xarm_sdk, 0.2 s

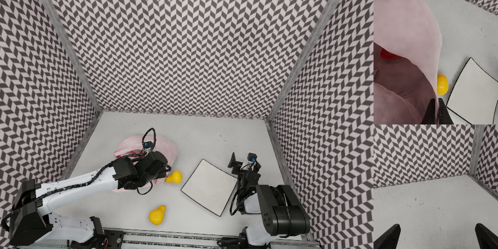R 358 -318 127, 99 -14 -10, -15 -98 -9, 92. L 254 68 181, 65 -21 -73, 7 -94 33, 3. Camera -116 -48 881, 66 2 -75, 5 -100 2
right.set_servo_cartesian([358.4, -317.8, 126.6, -137.3, -82.1, -50.8])
right.set_gripper_position(850)
left.set_servo_cartesian([254.3, 68.0, 181.2, 155.6, -36.4, 19.1])
left.set_gripper_position(29)

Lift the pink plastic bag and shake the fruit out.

right.set_servo_cartesian([358.4, -317.8, 126.7, -137.1, -82.1, -51.0])
left.set_servo_cartesian([254.6, 67.2, 174.0, 156.0, -35.8, 18.1])
left.set_gripper_position(0)
